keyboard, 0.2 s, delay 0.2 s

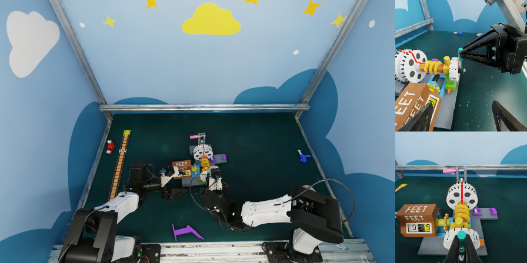R 63 765 381, -16 25 95, 99 4 16, 9. L -53 774 359, 92 29 27, 28 1 -96, 76. Camera 906, 1 78 63, 100 -2 0

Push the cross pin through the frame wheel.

R> r1 w1 x9
